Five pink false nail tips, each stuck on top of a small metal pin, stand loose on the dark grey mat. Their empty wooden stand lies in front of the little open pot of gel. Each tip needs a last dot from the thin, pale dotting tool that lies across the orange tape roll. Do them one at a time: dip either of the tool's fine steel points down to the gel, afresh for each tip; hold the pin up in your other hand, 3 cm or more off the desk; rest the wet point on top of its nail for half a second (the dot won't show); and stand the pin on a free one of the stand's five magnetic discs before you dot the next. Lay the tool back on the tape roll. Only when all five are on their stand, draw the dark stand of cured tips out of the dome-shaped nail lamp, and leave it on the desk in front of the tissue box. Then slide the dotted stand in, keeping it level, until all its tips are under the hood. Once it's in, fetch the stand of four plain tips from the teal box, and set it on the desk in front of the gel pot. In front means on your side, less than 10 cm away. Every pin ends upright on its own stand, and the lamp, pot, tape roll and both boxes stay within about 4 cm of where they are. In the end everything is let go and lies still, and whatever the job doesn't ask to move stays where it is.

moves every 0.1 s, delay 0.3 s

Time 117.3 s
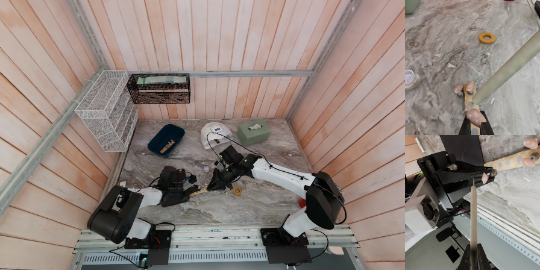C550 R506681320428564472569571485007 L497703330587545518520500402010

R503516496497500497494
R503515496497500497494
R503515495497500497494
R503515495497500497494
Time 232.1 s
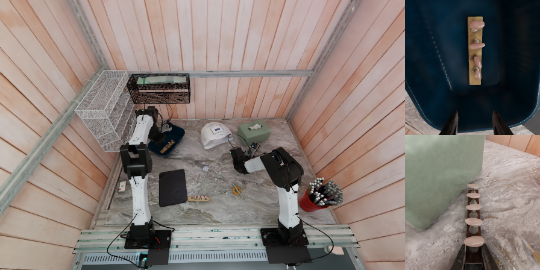C550 R579714391559543568576500435017 L436694395505600508578501438038

R507500497502504498490
R507500497502504498490
R507500497502504498490
R507500497502503498490
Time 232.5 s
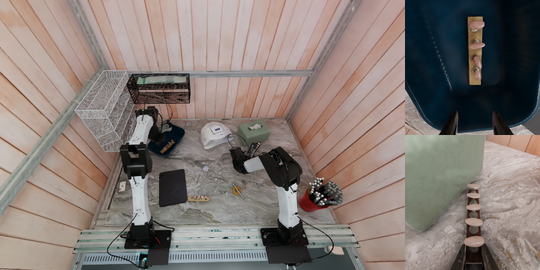C550 R579714391560542568575501434017 L436694395505600508578501438038

R505500498501503498490
R504500498
R502500498
hold
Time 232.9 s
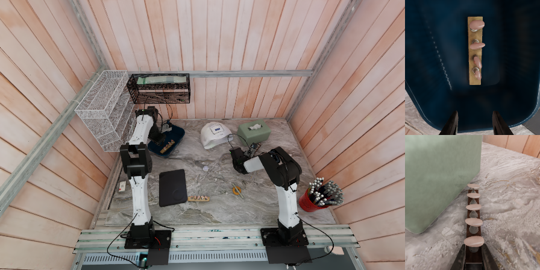C550 R580714391561541568574501433017 L436694395505600508578501438038

hold
hold
R500501499499499500520
R500501499499499500520
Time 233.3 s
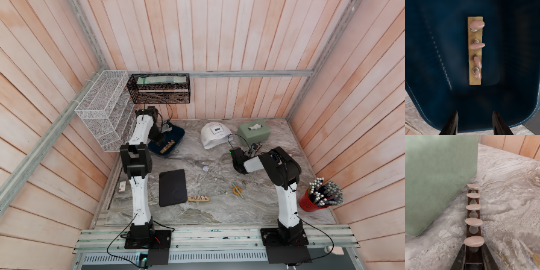C550 R581714391563540567573501431017 L436694395505600508578501438038

R500501499499499500517
hold
hold
hold
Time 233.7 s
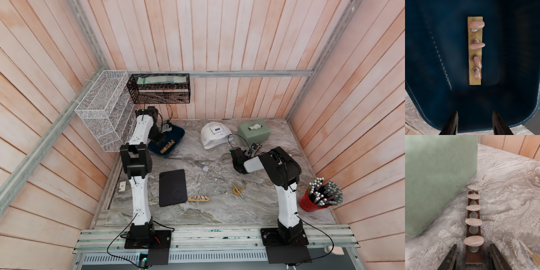C550 R581714391563540567573501431036 L436694395505600508578501438038

R499499499
R497498499
R492494493
R487490488
R481485478500495500500
R473480471500489500500
R478480477501491501500
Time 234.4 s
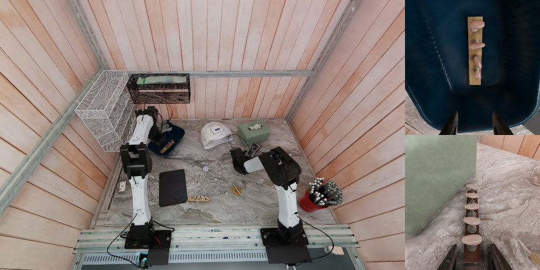C550 R581714390563540566572500431036 L436694395505600508578501438038

R479480484502486502500
R478483487502482502500
R475486481501475501500
R467483484502471503500
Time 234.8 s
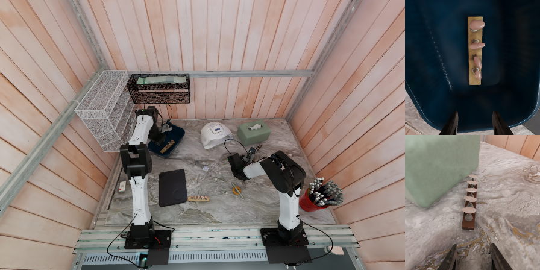C550 R575711381557540571578498438036 L436694395505600508578501438038

R463480488504470504500
R461478490505469505500
R459479489504468505500
R460479487504468505500
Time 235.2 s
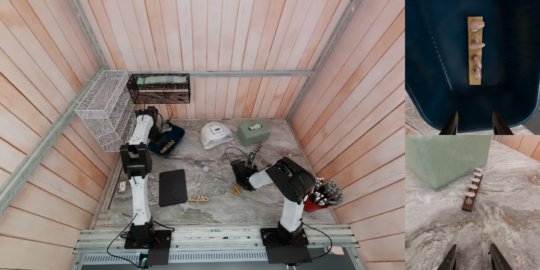C550 R572710372541543580590494457036 L436694395505600508578501438038

R459478485504468505500
R459479484503467505500
R459480482503467504500
R459481481503467504500
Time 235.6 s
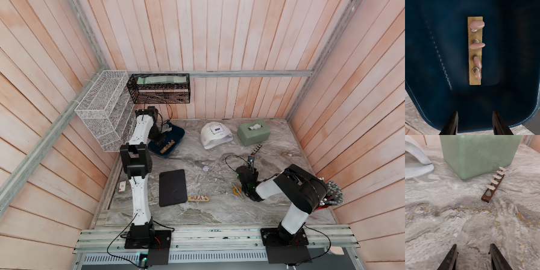C550 R566708367521544587598494479036 L436694395505600508578501438038

R458483479503466504500
R458484478502466504500
R458485477502466504500
R458486476503466504500
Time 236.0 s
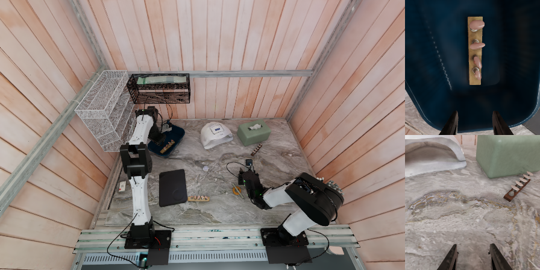C550 R558705360496545589600495506036 L436694395505600508578501438038

R458489474502466503500
R458491473502466503500
R458489473502465504500
R459491471502465504500
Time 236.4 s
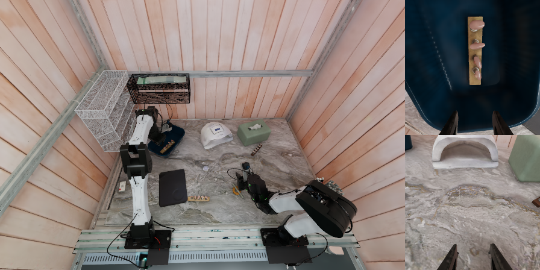C550 R550705353469546583593496537036 L436694395505600508578501438038

R460492470502465504500
R461492469502465504500
R462492469503466504500
R463493469502466504500
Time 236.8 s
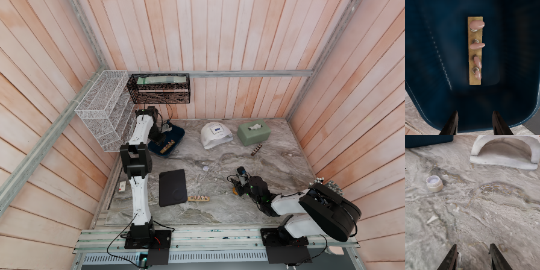C550 R541705345447548570579497561036 L436694395505600508578501438038

R463495469502466503500
R463494469502466504500
R462492470502466504500
R464491471502467505500
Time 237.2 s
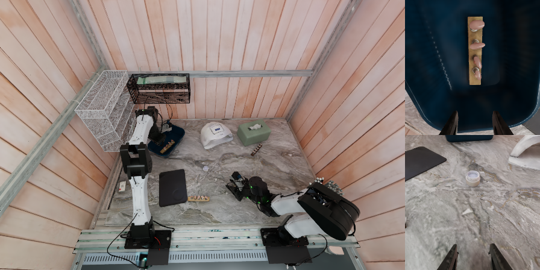C550 R533707337430549552559499581036 L436694395505600508578501438038

R471491476502473504500
R474492476501475504500
R476493476500477504500
R477493477500478504500
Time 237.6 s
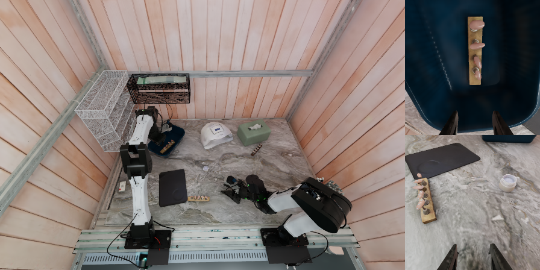C550 R525708332419548533537499593036 L436694395505600508578501438038

R479494479500480503500
R482493481500482503500
R483493483500484503500
R485494483500485504500
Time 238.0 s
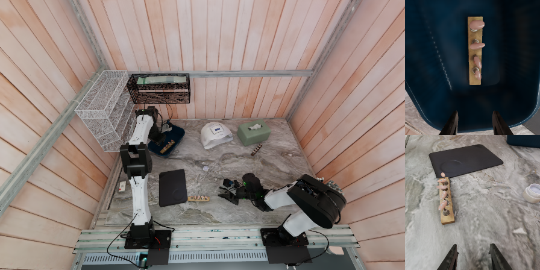C550 R521708327415548520522499597036 L436694395505600508578501438038

R485494483499485503500
R485494484499485503500
R486492487500487504500
R489492488500490504500
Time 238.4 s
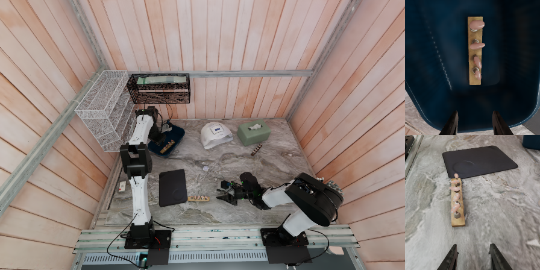C550 R519709324414549512513499599036 L436694395505600508578501438038

R492493489499492504500
R492492490499493504500
R492492491499493504500
R493493491499493504500
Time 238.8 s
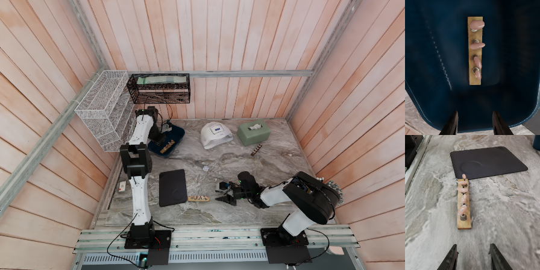C550 R517709324413549508508499600036 L436694395505600508578501438038

R493493493499494503500
R495495496500496502500
R497496498
hold
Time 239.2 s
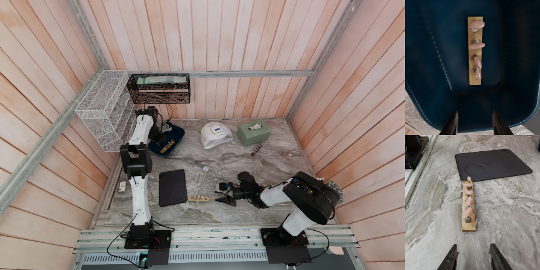C550 R516708322412547504504500600036 L436694395505600508578501438038

hold
hold
hold
hold
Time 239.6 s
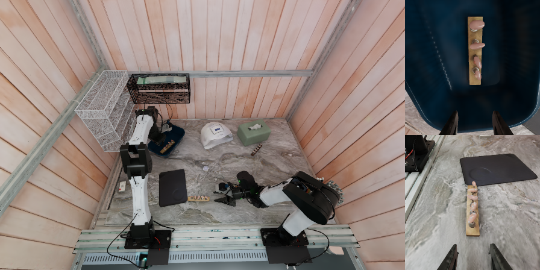C550 R515707321411546501502500600036 L436694395505600508578501438038

hold
R492504501
R486508501
R485509503
R487509506501503501500
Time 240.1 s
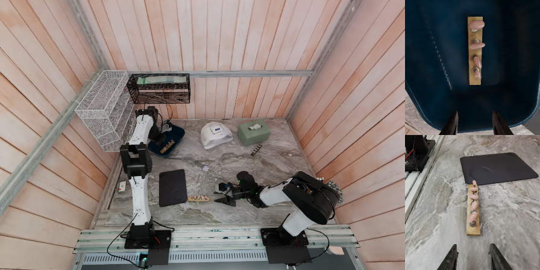C550 R515707321411546501501500600036 L436694395505600508578501438038

R488505508501504502500
R488505508501504502500
R489505507501504501500
R492503507501504501500
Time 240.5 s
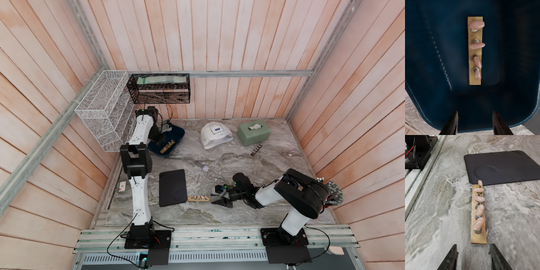C550 R511710319412547498499501600036 L436694395505600508578501438038

R493503507501504501500
R494504507501504501500
R493506506500504501500
R494505505500503501500
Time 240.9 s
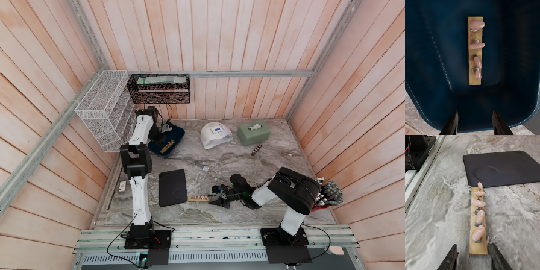C550 R508712320411546499499500600036 L436694395505600508578501438038

R496503506500503501500
R498501506501503501500
R499501505501503500500
R500502505500503500500
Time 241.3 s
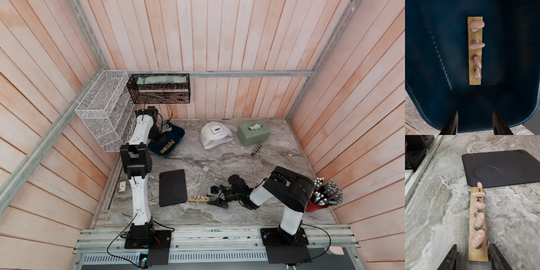C550 R506713320411546499499500600036 L436694395505600508578501438038

R500502504500503500500
R500502504
R500501503
hold
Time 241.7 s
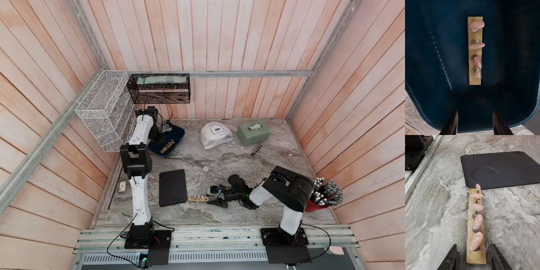C550 R506713320411546500500500600036 L436694395505600508578501438038

hold
hold
hold
hold
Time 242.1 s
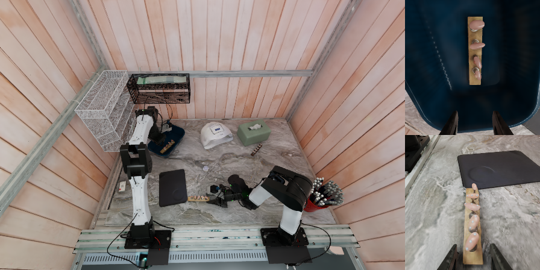C550 R506713321411546502502500600036 L436694395505600508578501438038

R501501499500500500464
R501501499500500500464
R501501499500500500479
R501501499500500500479
R501501499500500500479
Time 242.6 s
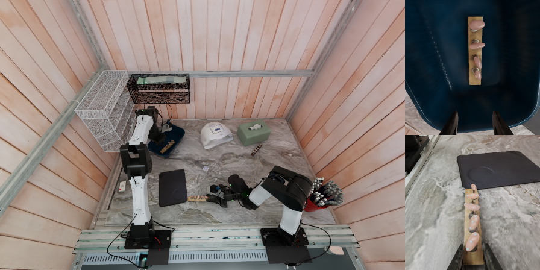C550 R506713321411545502502500600022 L436694395505600508578501438038

hold
hold
R501499499
R501498499
